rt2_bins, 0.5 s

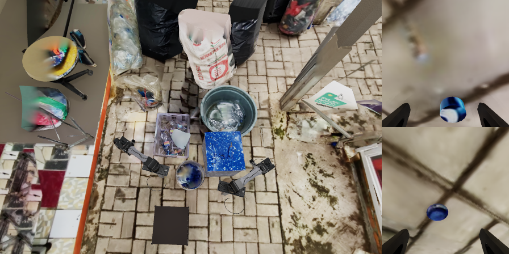R 284 -571 -409, 4 -3 -100, 74 -67 4, 91. L 144 712 -396, 1 1 -100, -36 -93 -1, 88. Camera -233 -45 1748, 35 9 -93, 26 -97 0

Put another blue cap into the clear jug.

0 128 128 118 128 128 128 3 128 128 128 128 128 128 9
